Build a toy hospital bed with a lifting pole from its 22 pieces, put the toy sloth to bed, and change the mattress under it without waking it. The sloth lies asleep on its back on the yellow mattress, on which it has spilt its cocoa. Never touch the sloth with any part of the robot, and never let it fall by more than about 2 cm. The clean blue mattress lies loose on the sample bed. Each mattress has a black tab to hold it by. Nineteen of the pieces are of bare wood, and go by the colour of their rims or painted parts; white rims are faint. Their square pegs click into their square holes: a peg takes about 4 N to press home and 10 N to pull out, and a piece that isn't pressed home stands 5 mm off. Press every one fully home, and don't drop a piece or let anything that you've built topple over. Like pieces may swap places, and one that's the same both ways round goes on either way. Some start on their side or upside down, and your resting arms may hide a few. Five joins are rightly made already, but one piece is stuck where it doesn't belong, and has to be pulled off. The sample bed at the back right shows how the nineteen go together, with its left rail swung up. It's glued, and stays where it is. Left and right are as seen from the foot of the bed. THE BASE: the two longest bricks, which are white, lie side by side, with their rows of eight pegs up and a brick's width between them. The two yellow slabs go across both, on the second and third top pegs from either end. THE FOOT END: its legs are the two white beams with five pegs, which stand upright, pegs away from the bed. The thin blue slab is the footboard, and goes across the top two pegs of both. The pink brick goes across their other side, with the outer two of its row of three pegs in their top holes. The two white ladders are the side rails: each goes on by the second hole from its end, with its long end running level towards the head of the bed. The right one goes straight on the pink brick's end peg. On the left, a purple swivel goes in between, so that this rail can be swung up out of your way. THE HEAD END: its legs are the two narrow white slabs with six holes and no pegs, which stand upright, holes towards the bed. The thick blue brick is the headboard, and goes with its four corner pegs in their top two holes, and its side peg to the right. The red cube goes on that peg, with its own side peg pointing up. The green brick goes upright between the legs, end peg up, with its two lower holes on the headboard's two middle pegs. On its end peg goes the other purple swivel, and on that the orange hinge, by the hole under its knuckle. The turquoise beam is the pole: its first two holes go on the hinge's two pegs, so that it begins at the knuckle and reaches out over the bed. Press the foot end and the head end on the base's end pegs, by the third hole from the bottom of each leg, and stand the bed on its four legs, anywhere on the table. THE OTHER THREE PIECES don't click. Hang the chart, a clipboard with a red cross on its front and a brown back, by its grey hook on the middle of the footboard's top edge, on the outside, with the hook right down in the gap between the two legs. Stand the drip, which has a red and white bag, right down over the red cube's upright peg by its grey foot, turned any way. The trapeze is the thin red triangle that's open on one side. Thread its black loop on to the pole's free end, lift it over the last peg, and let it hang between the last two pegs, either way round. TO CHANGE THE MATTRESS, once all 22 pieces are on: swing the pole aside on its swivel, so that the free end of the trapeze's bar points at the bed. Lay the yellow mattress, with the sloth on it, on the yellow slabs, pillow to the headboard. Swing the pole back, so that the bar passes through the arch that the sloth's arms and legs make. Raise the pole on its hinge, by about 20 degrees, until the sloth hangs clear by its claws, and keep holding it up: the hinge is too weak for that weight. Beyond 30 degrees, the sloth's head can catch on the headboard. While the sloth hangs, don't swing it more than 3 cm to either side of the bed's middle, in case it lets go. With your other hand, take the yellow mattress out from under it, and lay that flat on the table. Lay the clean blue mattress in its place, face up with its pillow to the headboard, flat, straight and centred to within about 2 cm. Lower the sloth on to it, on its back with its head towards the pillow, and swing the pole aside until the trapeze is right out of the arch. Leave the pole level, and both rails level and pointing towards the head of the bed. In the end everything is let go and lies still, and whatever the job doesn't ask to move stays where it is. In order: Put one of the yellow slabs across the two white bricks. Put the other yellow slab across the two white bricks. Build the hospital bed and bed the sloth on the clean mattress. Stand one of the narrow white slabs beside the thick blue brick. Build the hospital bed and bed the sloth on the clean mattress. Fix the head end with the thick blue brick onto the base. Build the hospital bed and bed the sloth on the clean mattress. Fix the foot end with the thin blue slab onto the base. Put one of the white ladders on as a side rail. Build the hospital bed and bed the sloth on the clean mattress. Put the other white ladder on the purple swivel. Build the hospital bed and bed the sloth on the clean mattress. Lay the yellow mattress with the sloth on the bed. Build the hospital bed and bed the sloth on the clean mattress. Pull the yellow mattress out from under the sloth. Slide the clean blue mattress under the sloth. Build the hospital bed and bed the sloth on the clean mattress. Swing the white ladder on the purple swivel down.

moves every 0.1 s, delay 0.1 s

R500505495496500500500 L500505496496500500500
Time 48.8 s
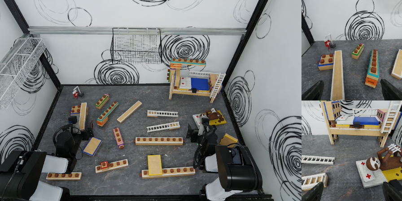C550 R564700378500527596600501500090 L414694378502519598600501498090

R500511490491500500500 L500510492492500501500
R500499484491500500500 L500498486492500501500
R500485480493500500500 L499485481493500500500
R501489488491500500500 L500489489490500500500
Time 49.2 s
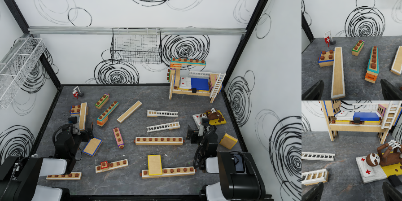C550 R564699375500531595600501499090 L414693376502523597600501498090

R501504497485500500500 L501504499484500500500
R502522504473500500500 L502524506472500500500
R501525503467500500500 L502531505466500500500
R501514497464500499500 L502524498461500500500
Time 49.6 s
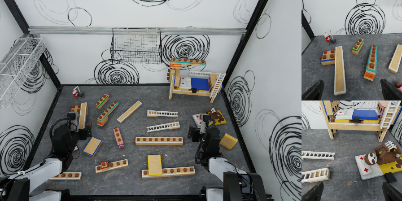C550 R565696375501542591600502498090 L414690376502534594600502498090

R501512489460500499500 L502521490457500500500
R501504475457499499500 L501512476455499500500
R500498464456499499500 L500507465453499500500
R500488451456499499500 L500499450453499500500
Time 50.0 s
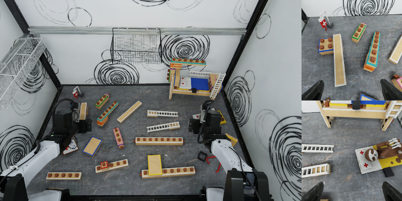C550 R565693378500567574600502498090 L414689378501563578600501498090

R499481442457499499500 L500492442454499500500
R500474440462499499500 L499483438459498500500
R500469440466499498500 L499476438463498500500
R500471446472499498500 L500476443469499499500
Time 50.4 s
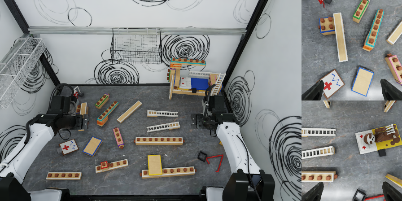C550 R564681369499587550600502498090 L413681369499585552600501499090

R500474451477498498500 L500477449474499499500
R501481458481499499500 L500483456479499499500
R501485465484499499500 L500486463483499500500
R501491475489499499500 L500493473487499500500
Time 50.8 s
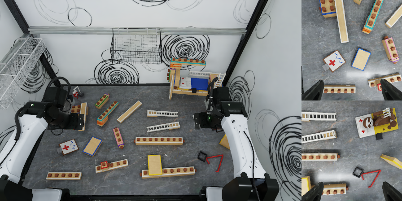C550 R564671359500594534600501498090 L413672358499594535600501500090

R500497483492498499500 L501497481491499500500
R501499488495498499500 L501500487493500499500
R501498492497499499500 L502499491495500499500
R501498495 L502498493497500499500
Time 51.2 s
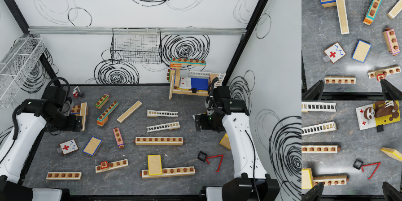C550 R564670355499596528600501499090 L413671354499596528600501500090

R501497496 L502497495
R501497496 L501497495
R501497496 L501497495
R501497496 L501497495
R501497496 L501497495
R501497496 L501497495
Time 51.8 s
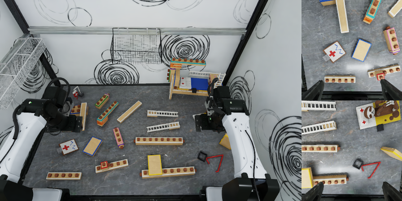C550 R564670354499596527600501499090 L413671354499596527600501500090

R501497497 L501496496
R501497498 L501497498
R500498499 L501498499
hold
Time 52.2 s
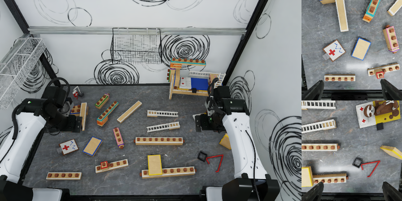C550 R564670353500596527600501499090 L413671353499597526600501500090

hold
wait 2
R492503502498501502494
R483507503496501504494
R469514504493501506500
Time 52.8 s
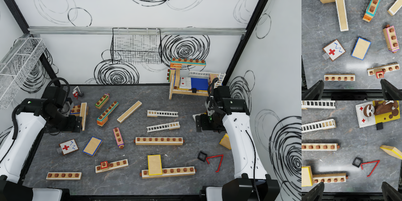C550 R564670353500597526600500499086 L413671352500597526600500500090

R459520503490502507500
R449525499487502508500
R443527496486503508500
R439529490484503507500
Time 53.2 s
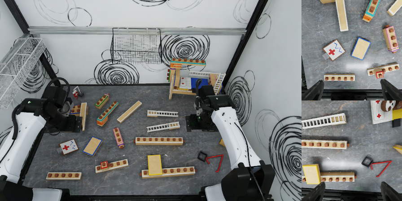C550 R552675355496599516600504503085 L413671352500597526600500500090

R439530485483503506500
R440530480483504503500
R442530475483504502500
R444531470483504499500
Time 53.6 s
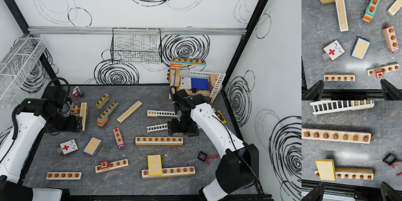C550 R532684351493600500600507506085 L413671353500597526600500500090

R447531466483504498500
R454531464485503496500
R459530464486502495500
R468529466488502495500
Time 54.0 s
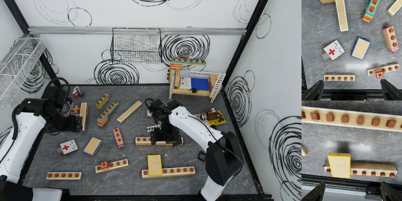C550 R515693342496599486600505508085 L413671353500597526600500500090

R475529468489502494500
R487528475492503495500
R496528481494503496500
R501521487495503497500
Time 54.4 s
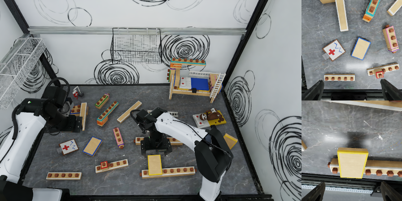C550 R507700334501598479599501511085 L413671353500597526600500500090

R501514491496503498500
R500509493496502499500
R501508492496502498500
R502508491496502498500
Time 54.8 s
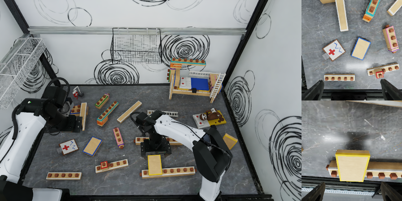C550 R507702334501598479600501509085 L413671353500597526600500500090

R502508491496502498500
R502508491496502498500
R503508490496502498500
R503508490495502497500
R503508490495502497500
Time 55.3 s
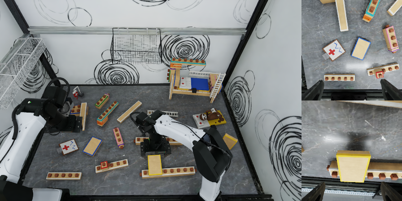C550 R507703334501598480600501509085 L413671353500597526600500500090

R503507490495501498500
R502507490495501498500
R503507490496501498500
R503507490496501498500
R503507491496501497500
R503507491496501498500
R503507491496501498500
R503507491496501498500
R503507490496501497500
R503507490496501497500
R502506492496501498500
R502505493496502498500
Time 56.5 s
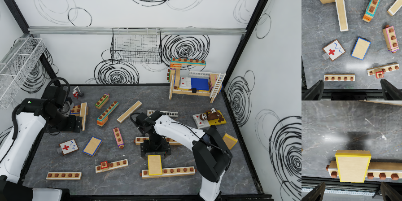C550 R507703333501598479600501509085 L413671353500597526600500500090

R503505493496502498500
R503505493496502498500
R503505493496501498500
R503505493496501498500
R503505493496501498500
R503505493497501498500
R503505494497501498500
R503505494497501498500
R502504495497501498500
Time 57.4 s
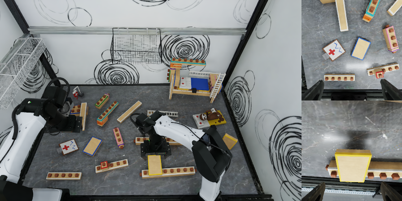C550 R507703332501598478600501509085 L413671353500597526600500500090

R502504495497501498500
R502504495497501498500
R502503495498501498500
R502502495
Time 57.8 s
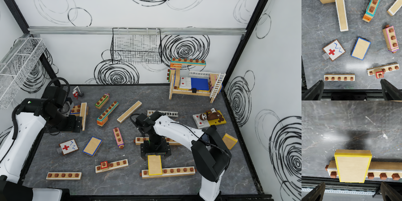C550 R507704332501597477600501509085 L413671353500597526600500500090

R502502496
R502502496
R502502496
R502502496
R502502496
R502502496
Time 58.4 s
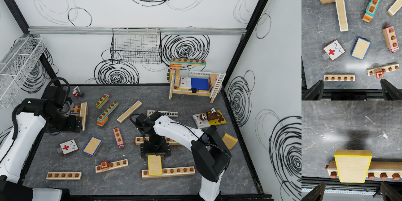C550 R507704332501597477600500508085 L413671353500597526600500500090

R502501496
R502500497
R501500498
R499506498499501501500
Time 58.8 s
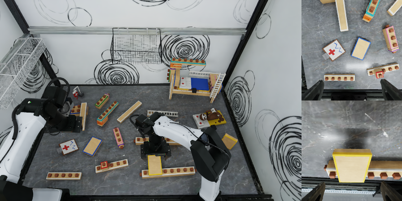C550 R507704331502597476600499508085 L413671353500597526600500500090

R497513496
R496516496
R494515499
R494514501501500503500
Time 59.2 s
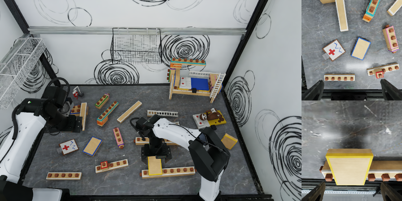C550 R508708329504596474600498507085 L413671353500597526600500500090

R494513502502500503500
R495513502
R495510503
R495508503
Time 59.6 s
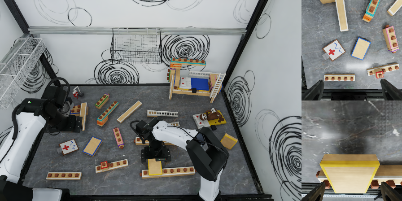C550 R508712328504596473600498508085 L413671353500597526600500500090

R496508503501500502500
R497508502
R497507501
R498507501
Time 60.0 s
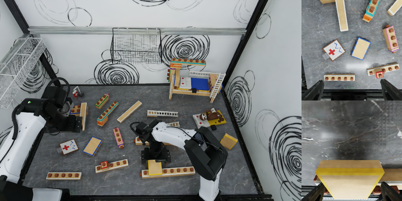C550 R508715328504596473600498507085 L413671353500597526600500500090

R497504502
R496502503
R495501504
R496500503
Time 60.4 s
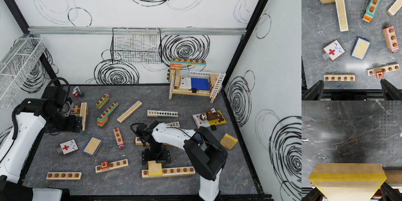C550 R508716327504596473600498507085 L413671353500597526600500500090

R496500503
R496500503
R497500503
R497500503
R497500503
R497500503
R497500503
R497500502
R498500502
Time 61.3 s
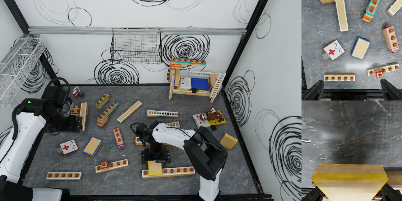C550 R508716328503596473600499507085 L413671353500597526600500500090

hold
hold
R499500501500500500460
R499500500500500500460
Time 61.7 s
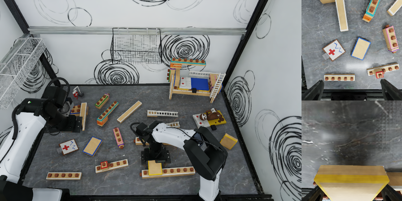C550 R507716328502596474600500507075 L413671353500597526600500500090

R500500500500500499460
R501499501500500499460
R501499501500500499460
R500499501500500499460
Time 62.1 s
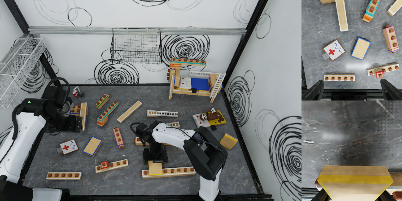C550 R507716328502596474600500507063 L413671353500597526600500500090

R501499501
R501499501
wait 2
R502494499499500498490
R504489497499500497490
R505481497498499497490
R505474496498500497490
R504466497
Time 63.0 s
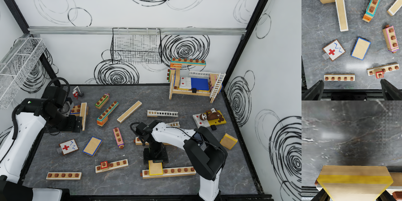C550 R507714328503596472600499507063 L413671353500597526600500500090

R505460497
R499462509
R494465520501500500490
R490475532502501500490
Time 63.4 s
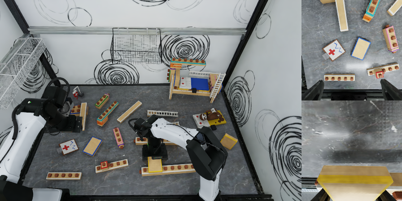C550 R506706329503596472600499507063 L413671353500597526600500500090

R491488536500502499490
R496495528499501497490
R497498529500501498490
R497498530
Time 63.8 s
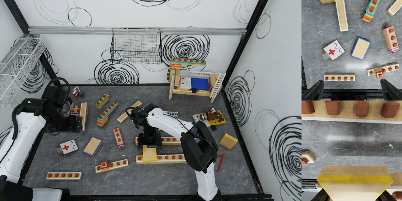C550 R500703341500596474600500503063 L413671353500597526600500500090

R496498532501501499490
R499498522
R503500517
R503500513500499499490
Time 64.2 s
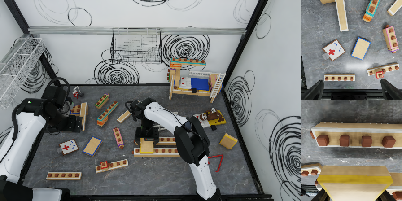C550 R497705350499597475600501501063 L413671353500597526600500500090

R502502516501499499490
R502503515
R502501513502500499490
R503501509
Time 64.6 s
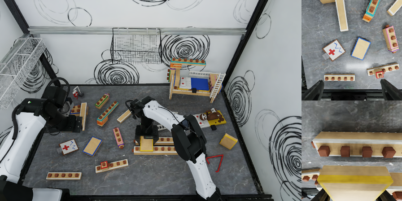C550 R497707353500597474600500501063 L413671353500597526600500500090

R503502506
R503504506
R503506505
R504507503500499499490
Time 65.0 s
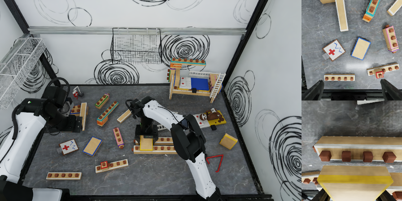C550 R496708355499597475600501500063 L413671353500597526600500500090

R505506502
R505504502
R505501502
R505500502
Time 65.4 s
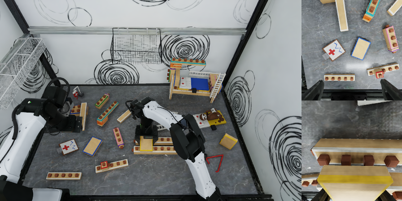C550 R496710355499597475600501500063 L413671353500597526600500500090

R505500502
R505500502
R505500502
R505500502
R504500501
R503500500
R502500499
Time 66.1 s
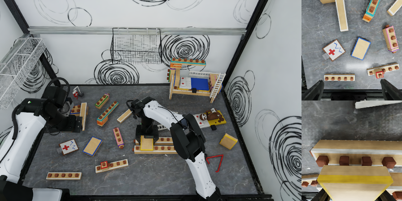C550 R497710355499597475600501501063 L413671353500597526600500500090

hold
R502500499
R502500499
hold
hold
R502500499
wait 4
R501501498
R501502496498500499490
R500502497
R498502500500500500490
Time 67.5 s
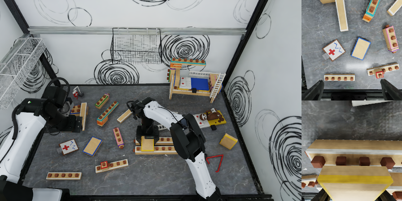C550 R498711355501597474600499501063 L413671353500597526600500500090

R498503500
R498505500
R498506500
R498507500
R498506501
R498505501
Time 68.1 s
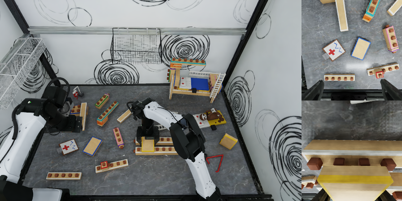C550 R498712354501596474600499501063 L413671353500597526600500500090

R497504501
R497503501
R497502502
R497502502
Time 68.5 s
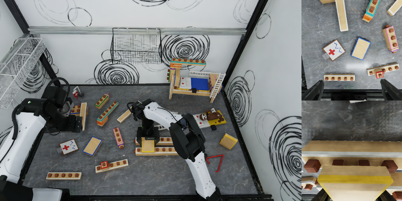C550 R499713354501596474600499501063 L413671353500597526600500500090

R497502502
R497502501
R497502501
R498502501
R498501501
R498501501
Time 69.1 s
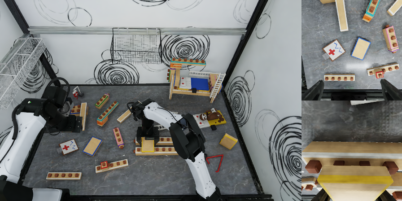C550 R498713354501597474600499501063 L413671353500597526600500500090

R498501501
R498501501
R498501501
R498501501
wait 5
R499500501500501501490
R499502501
R500504501
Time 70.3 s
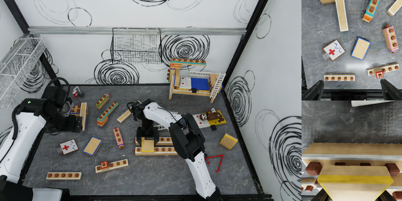C550 R498713355501597474600499501063 L413671353500597526600500500090

R500505499
R501504497498501500490
R500503495497501500490
R498503496
R496503497498501502490
R496503499
R495503501500501501490
R497503500
R498503499500501499490
R499502498499501499490
R498501496497501499490
R496501497497501501490
R494501498498501502490
R494501500
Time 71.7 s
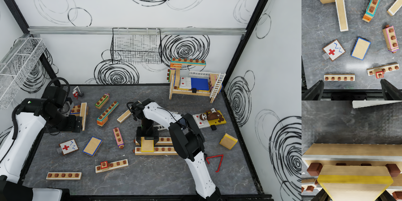C550 R498713355501597474600499501063 L413671353500597526600500500090

R493502501501501502490
R496501501500501501490
R500501499
R501500499
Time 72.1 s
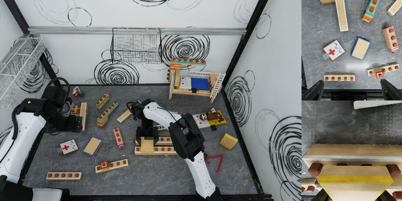C550 R498713355500597474600500501063 L413671353500597526600500500090

hold
hold
R500500498
R500500498
R500500500
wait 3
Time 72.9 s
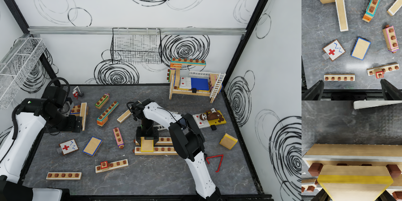C550 R498713355500597474600500501063 L413671353500597526600500500090

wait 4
R498500500
R497500501
R499500499
R502499498499500499490
R502499495
R503498493497500499490
R501498493
R500497494498501501490
R499497495
R500498496500501501490
R501497495500500499490
R503496494
R504495492498500498490
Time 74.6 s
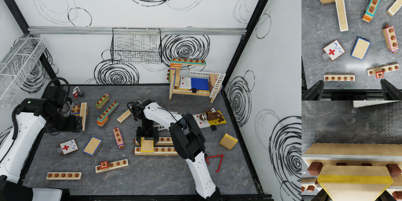C550 R498713355500597475600501500063 L413671353500597526600500500090

R504494490497500498490
R502495494
R501496498499500499490
R500498501
